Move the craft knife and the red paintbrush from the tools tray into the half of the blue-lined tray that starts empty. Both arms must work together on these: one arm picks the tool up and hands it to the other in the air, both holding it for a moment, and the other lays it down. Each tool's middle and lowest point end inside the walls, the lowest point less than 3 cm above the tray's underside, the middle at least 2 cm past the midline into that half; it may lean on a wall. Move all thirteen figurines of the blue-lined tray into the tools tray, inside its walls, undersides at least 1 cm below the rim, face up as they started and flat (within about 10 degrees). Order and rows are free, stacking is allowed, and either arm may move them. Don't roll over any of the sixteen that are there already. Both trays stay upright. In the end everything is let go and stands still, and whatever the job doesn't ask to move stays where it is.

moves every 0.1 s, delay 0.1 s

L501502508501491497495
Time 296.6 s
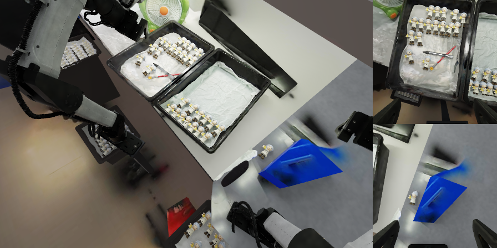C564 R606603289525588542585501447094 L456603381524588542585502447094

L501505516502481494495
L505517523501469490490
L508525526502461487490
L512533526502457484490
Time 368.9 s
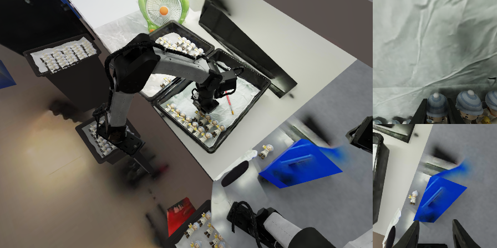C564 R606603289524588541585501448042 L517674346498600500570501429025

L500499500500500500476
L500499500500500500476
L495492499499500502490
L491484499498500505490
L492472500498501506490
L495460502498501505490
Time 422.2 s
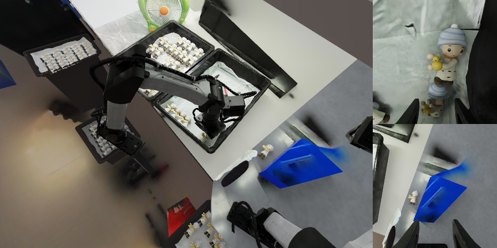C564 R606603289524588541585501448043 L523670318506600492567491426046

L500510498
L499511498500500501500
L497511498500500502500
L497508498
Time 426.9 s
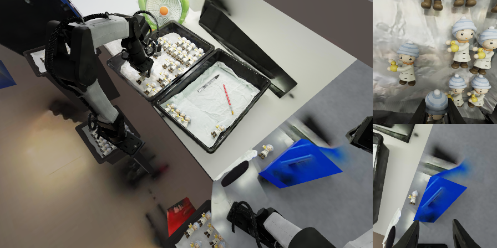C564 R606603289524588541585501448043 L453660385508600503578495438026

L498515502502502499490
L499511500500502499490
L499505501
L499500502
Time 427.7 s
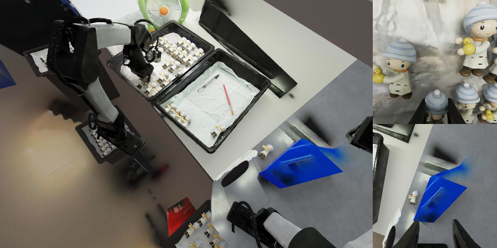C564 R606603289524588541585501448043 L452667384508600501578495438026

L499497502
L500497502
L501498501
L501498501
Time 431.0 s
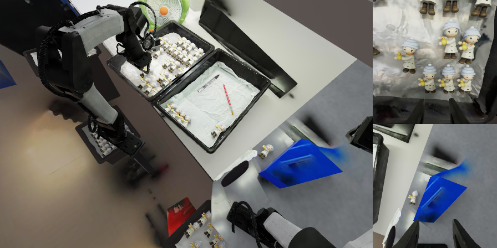C564 R606603289524588541585501448043 L458646380513599507577495436034

L557490451499498492500
L559502451499498492500
L558514450498498492500
L559519454499498491500
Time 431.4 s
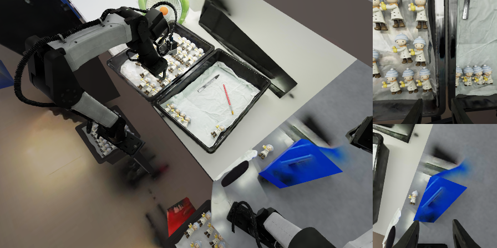C564 R606603289524588541585501448043 L475642366520598508571491431037

L560520456500497491500
L561520457501498490500
L561519458502498490500
L561522459502498491500
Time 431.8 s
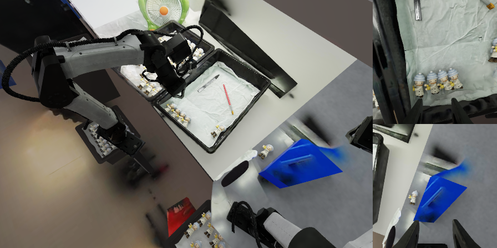C564 R606603289524588541585501448043 L494647348529595504564484425037

L560526459501499493500
L559529458501499494500
L555528460501500495500
L552526462502500495500
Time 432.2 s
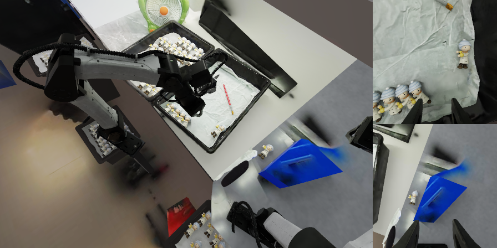C564 R606603289524588541585501448043 L512654331536593501557479421037

L546523471502500495500
L543519478503500494500
L534519491503499495500
L526521498503498497500
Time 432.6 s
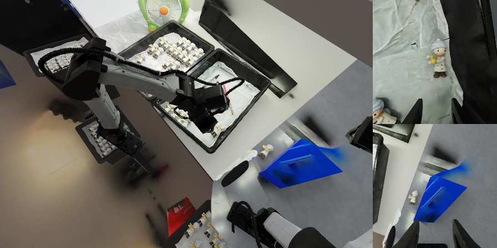C564 R606603289524588541585501448043 L523662320537593498552478418037

L516520503503497499500
L511518503503497500500
L508513503503497500500
L506512503503498501500
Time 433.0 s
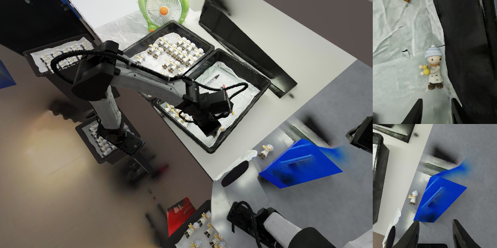C564 R606603289524588541585501448043 L526666320538593498552477418037

L504511502503498501500
L504510502503498501500
L504509502503498501500
L504510502503498501500
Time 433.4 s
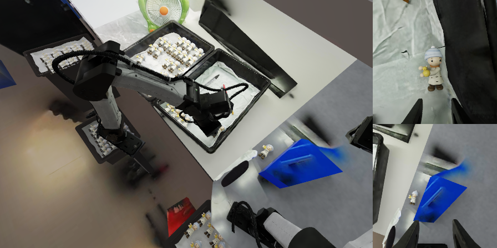C564 R606603289524588541585501448043 L526667320537593499552478418037

L503508502502498501500
L503504502
L502500501
L502499500
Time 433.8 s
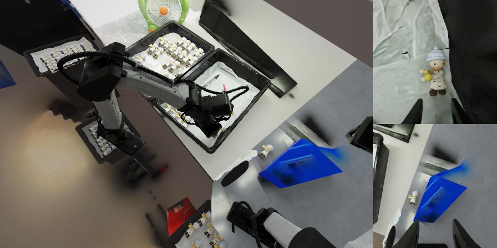C564 R606603289524588541585501448043 L527669320536593501554480418037

hold
hold
hold
hold
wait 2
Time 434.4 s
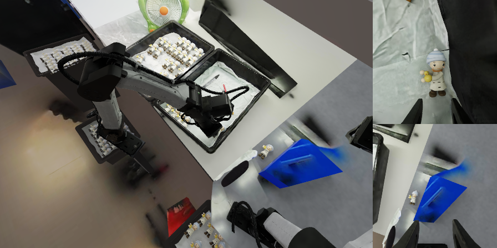C564 R606603289524588541585501448043 L527669320537593501554480418037

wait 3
L502503500500500499500
L505505500
L506509500
L506510500
L506510500
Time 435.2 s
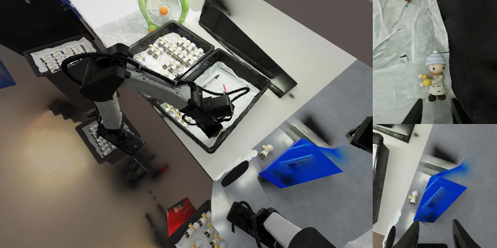C564 R606603289524588541585501448043 L528671320536593501554480418037

L506509500
L505511500
L502512500500500500500
L500509500
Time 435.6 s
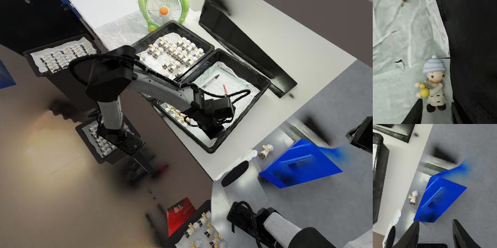C564 R606603289524588541585501448043 L530674320537593501554480418037

L498506500
L498504500
L497504499
L497504500500500501463
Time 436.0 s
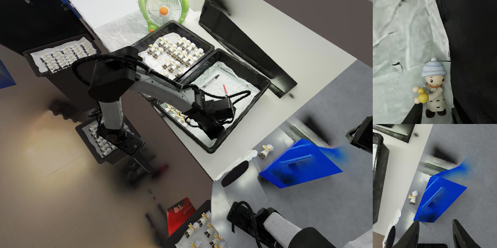C564 R606603289524588541585501448043 L531674320537593501554480418037

L497504500500500501463
L497504500500500501477
L497504500500500501477
L497504500500500501477
L489498501500501504490
L481492502500502507490
L476478506499503507490
L473464510499504507490
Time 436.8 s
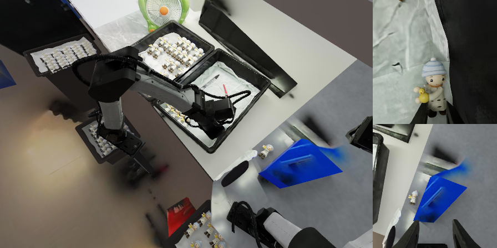C564 R606603289524588541585501448043 L530674320536593501554481418023

L465452526498505506490
L464444540497504502490
L458444551496503501490
L453448551495504502490
